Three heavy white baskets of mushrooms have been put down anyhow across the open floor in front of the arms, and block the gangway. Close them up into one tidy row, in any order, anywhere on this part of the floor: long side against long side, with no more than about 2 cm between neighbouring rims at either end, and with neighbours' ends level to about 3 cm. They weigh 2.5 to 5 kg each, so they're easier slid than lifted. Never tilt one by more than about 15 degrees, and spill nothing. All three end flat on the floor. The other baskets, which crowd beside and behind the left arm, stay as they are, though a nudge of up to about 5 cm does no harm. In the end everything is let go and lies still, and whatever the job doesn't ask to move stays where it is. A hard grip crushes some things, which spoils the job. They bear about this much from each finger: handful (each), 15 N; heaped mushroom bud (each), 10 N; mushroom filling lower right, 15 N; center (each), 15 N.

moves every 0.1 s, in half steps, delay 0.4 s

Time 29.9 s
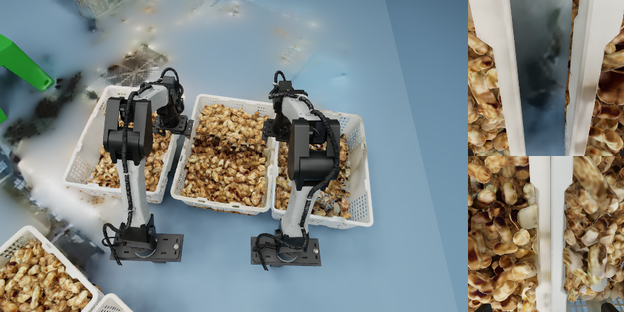C561 R542707381501600508599500486070 L451721393504600503599496488093

L504510499502506498500
L502510498502506500500
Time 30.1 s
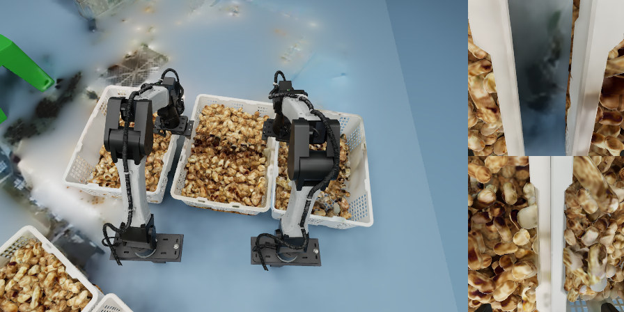C561 R542707381501600508599500486070 L451722393504600503599496487093

L502506500502506500500
L502504500
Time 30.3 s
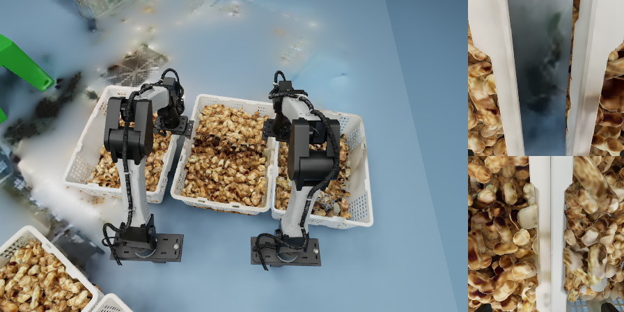C561 R542707381501600508599500486070 L451722394504600504599496487093

hold
hold
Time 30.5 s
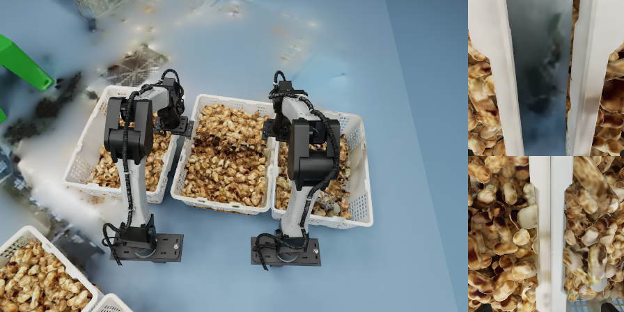C561 R542707381501600508599500486070 L451723394504600504599496487093

hold
hold
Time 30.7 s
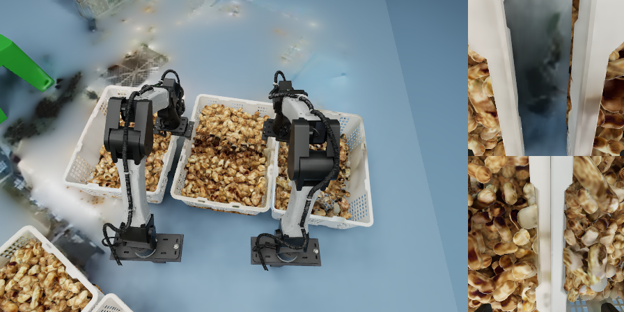C561 R542707381501600508599500486070 L451723394504600505599496486093

hold
L502516502
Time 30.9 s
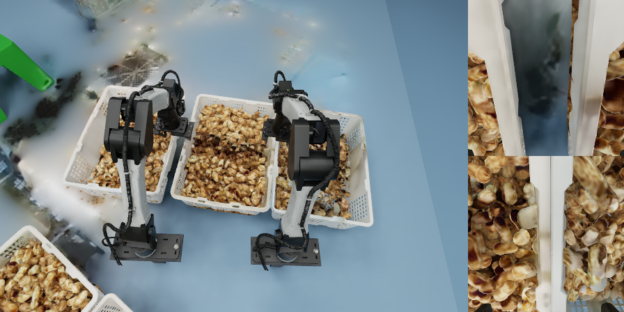C561 R542707381501600508599500486070 L451723393504600505599496485093

L501534504502500498500
L500548502
